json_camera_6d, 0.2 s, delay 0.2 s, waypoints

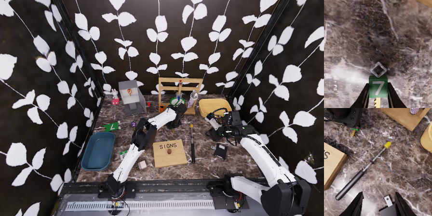R 286 145 800, -34 18 92, 81 -44 39, 47. L 72 139 993, -5 46 88, 94 -27 20, 28. Camera 873, 1 -64 -77
{"right": {"position": [0.286, 0.145, 0.800], "rotation": [-0.474, -0.881, -0.009, 0.811, -0.440, 0.386], "gripper": 0.047}, "left": {"position": [0.072, 0.139, 0.993], "rotation": [-0.330, -0.844, 0.424, 0.942, -0.268, 0.199], "gripper": 0.028}}

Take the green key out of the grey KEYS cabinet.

{"right": {"position": [0.287, 0.145, 0.800], "rotation": [-0.479, -0.877, -0.019, 0.805, -0.448, 0.389], "gripper": 0.048}, "left": {"position": [0.065, 0.143, 0.995], "rotation": [-0.333, -0.840, 0.428, 0.940, -0.258, 0.225], "gripper": 0.018}}
